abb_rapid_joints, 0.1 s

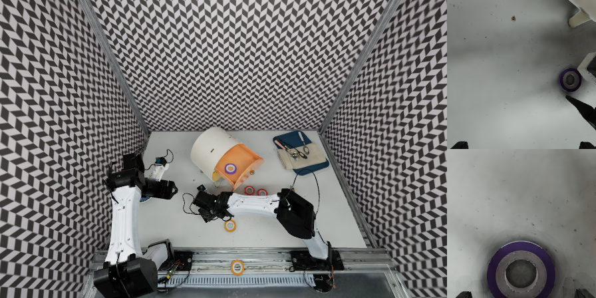R joints 69 122 89 -34 14 29, 211 135 31, 36 24 -90, 61 -79 3, 73. L joints 16 64 67 -76 22 24, 223 302 204, 35 -29 -89, -24 -95 22, 74. Camera -115 65 882, 63 1 -78, 0 -100 -1
T_ROB_R: MoveAbsJ [69.1,122.1,88.5,-34.4,14.3,28.5], vmax, fine, tool0;
T_ROB_R: g_MoveTo 73.1;
T_ROB_L: MoveAbsJ [15.7,64.1,67.3,-76.3,22.3,24.3], vmax, fine, tool0;
T_ROB_L: g_MoveTo 74.1;

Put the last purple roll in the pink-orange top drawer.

T_ROB_R: MoveAbsJ [68.6,123.8,87.4,-29.8,14.0,27.6], vmax, fine, tool0;
T_ROB_R: g_MoveTo 74.2;
T_ROB_L: g_MoveTo 74.2;
